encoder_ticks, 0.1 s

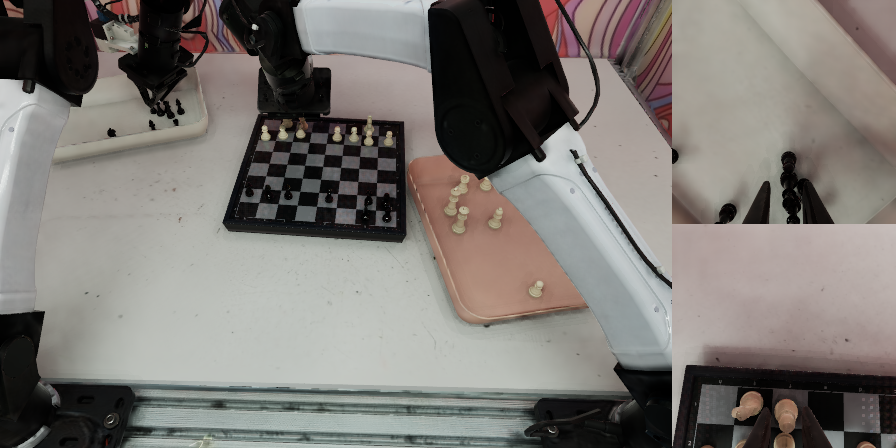R joints 46 147 132 -48 24 39, 468 67 55, 58 -1 -81, -1 -100 1, 19. L joints -6 146 131 -68 -23 -69, 523 321 39, 14 38 -92, 91 -41 -3, 19. Camera -141 -8 483, 66 2 -75, 3 -100 0
2568,3723,3547,1500,2326,2494,19,1985,3707,3540,1272,1789,1259,19

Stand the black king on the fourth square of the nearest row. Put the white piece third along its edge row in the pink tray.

2567,3722,3535,1502,2324,2494,18,1985,3702,3536,1276,1791,1258,18
